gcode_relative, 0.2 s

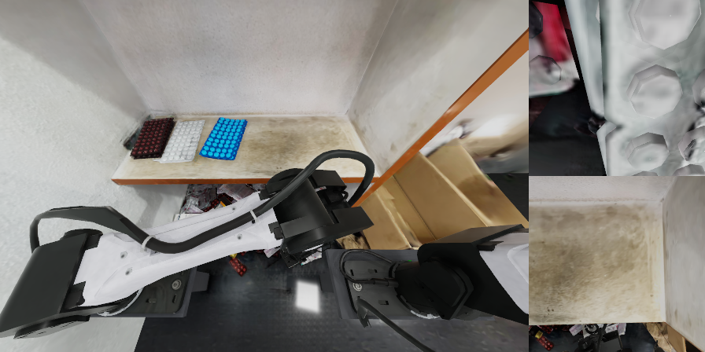R 281 -175 690, 49 -1 -87, 0 -100 1, 43. L 84 -107 14, -11 -2 -99, 44 -90 -3, 3. Camera 1 1 688, 58 1 -81, 0 -100 -1

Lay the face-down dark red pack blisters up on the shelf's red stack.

T1 G91 G1 X0.0 Y0.0 Z0.0 A0.0 B0.0 C0.0 S42.2
T2 G91 G1 X6.4 Y3.6 Z-0.2 A0.0 B-2.0 C-0.6 S3.1
